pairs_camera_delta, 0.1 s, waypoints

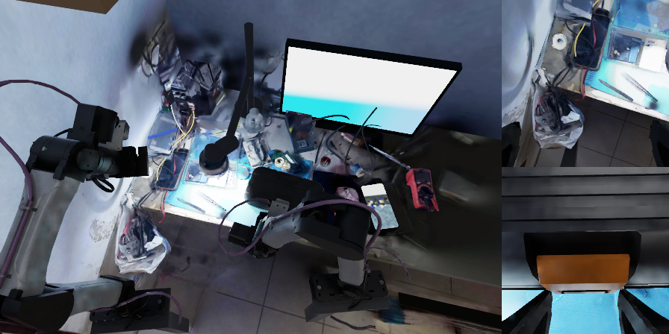R 83 167 969, 27 -27 92, 94 28 -19, 46. L -304 -4 734, -1 6 100, 100 -9 1, 90. Camera 937, -2 -53 -85

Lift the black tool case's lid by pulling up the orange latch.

R: position x=-1 y=-3 z=-2 rotation rx=-0.3 ry=+0.2 rz=-0.4 grip=-13
